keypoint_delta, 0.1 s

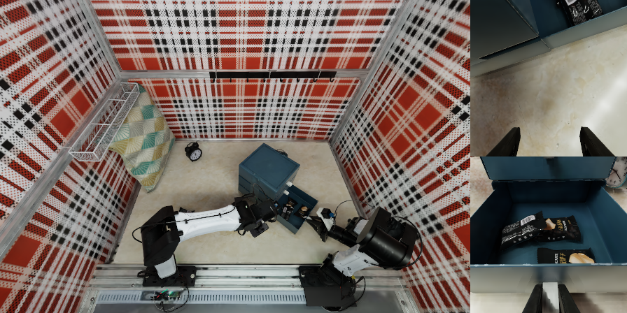R 342 856 336, -70 37 61, 67 2 75, 13. L 88 792 308, 23 91 35, 51 20 -84, 56. Camera 895, 0 77 64, 100 0 0

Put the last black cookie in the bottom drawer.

R500500500509500510491500490 L456493514505500473519505491
